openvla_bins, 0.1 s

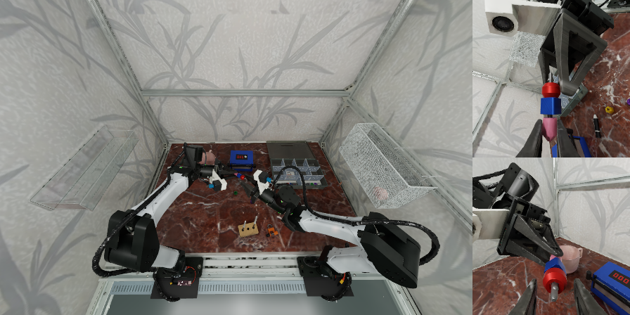R 33 93 631, -78 -52 35, 62 -58 53, 34. L -8 69 644, 98 11 17, -17 91 39, 13. Camera 798, -1 -63 -77

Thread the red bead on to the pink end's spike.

135 132 125 128 128 128 104 128 128 128 128 128 128 0
